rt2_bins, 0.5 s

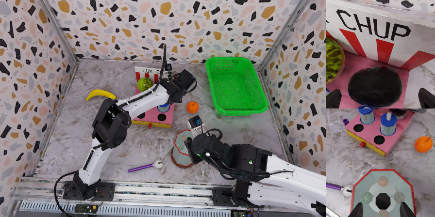R 158 -92 209, 62 36 -70, 50 -87 -1, 44. L 456 2 131, 71 17 -68, 23 -97 0, 94. Camera -102 14 843, 53 0 -85, 4 -100 2

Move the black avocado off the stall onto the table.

0 131 127 112 123 131 127 137 132 129 118 128 128 128 0
